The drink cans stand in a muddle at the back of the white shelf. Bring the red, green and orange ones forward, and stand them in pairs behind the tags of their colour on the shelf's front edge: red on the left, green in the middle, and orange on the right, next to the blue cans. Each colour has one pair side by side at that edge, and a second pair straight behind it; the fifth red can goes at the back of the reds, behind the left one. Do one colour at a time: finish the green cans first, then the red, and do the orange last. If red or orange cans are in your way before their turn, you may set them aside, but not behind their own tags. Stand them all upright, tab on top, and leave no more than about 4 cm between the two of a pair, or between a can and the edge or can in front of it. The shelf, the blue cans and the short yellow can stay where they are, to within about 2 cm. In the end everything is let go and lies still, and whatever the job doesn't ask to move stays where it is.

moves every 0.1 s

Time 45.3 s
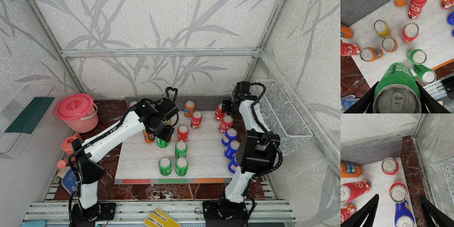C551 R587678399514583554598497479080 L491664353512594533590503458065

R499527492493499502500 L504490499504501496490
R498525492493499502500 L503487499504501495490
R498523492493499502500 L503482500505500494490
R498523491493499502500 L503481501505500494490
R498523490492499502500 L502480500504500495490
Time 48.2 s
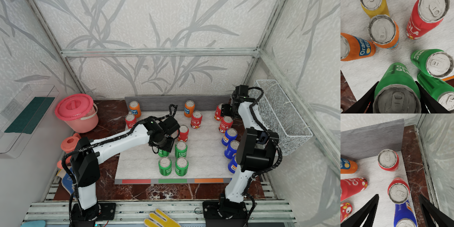C551 R586685397511586549598498480080 L491689351508594533595503469065

L501526505506499496490
L502521505506499496490
L502518506506499497490
L503510506505499497490
L503508506505499498490
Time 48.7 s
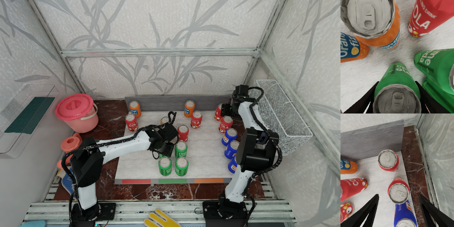C551 R586685397511586549598498480080 L491699351510593535595501469065

L499508502503499499490
L495509499501500501490
R500512500 L495510498499500502516
R500523500 L495511496498500502516
R500538500 L495509496498500502513
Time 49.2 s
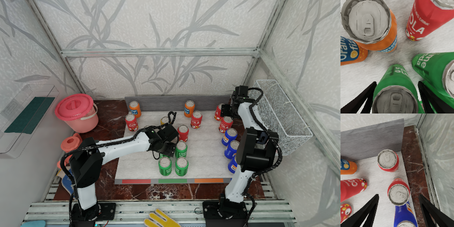C551 R586688397511586549598498480080 L493699352513591539595499469080

R500548499 L492510493497500504500
R500548501 L490501492496500504500
R500544504 L489491492496500504500
R501533505 L489476492497500504500
R501523505 L491462493497500503500
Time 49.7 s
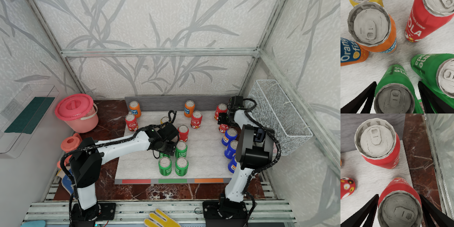C551 R586703396511587548598498480080 L493695353514591539595499469080

R501516504 L490461493498500503500
R500512502501500499470 L483461496497500504500
R500512500500500500470 L475465499497500505500
R500512498499500500483 L474474500496500506500
R500510498499500500485 L467483507497500506500
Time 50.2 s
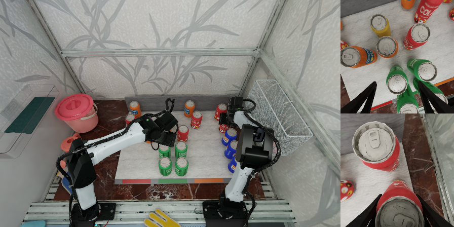C551 R586704397512586550598498480066 L492680356516589542596497471080

R499508498500499500485 L463490512497500506500
R500493501502499499485 L463496513497501505500
R501478505505499499490 L466498511497502505500
R501464508508499498490 L472500508497503504500
R502460509508499498490 L479501501496504504500
